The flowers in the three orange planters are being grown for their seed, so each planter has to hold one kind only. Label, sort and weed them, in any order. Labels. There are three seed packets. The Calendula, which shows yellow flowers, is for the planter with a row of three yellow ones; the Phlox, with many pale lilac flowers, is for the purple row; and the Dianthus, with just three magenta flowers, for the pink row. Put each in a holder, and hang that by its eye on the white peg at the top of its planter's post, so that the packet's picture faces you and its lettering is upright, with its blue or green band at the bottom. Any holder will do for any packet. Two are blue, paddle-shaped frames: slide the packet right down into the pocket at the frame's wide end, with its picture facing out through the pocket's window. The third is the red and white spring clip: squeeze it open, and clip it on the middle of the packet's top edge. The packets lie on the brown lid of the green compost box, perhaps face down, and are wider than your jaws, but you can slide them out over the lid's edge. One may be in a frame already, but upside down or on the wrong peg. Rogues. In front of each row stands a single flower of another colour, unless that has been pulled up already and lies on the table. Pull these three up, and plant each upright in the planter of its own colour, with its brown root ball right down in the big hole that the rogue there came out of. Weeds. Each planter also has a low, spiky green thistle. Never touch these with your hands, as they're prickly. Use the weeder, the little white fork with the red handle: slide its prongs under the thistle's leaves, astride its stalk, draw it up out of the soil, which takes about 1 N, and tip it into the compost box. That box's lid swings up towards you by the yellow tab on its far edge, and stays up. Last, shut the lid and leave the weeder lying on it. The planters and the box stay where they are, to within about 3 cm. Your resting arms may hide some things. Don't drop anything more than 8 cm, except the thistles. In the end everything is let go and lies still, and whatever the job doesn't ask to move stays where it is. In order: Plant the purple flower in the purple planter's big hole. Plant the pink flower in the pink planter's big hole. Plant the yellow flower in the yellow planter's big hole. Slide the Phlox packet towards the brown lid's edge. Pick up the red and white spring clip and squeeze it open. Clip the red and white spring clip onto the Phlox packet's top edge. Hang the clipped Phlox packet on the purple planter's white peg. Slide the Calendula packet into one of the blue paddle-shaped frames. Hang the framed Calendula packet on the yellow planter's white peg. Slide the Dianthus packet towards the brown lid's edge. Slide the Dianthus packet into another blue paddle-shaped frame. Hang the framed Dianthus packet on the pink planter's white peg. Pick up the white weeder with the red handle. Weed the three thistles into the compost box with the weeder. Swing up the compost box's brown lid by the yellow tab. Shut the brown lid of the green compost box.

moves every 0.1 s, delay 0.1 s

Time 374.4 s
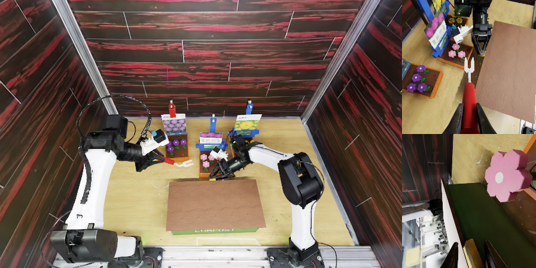C551 R515704348414539466534592520033 L471658345569569524533500406018

hold
R508497497499499499500 L506495502503499494490
R517495493498497499500 L513491505506499487490
R525491497498497499500 L521493499509501481490
R529488500499497499500 L528495492512503478490
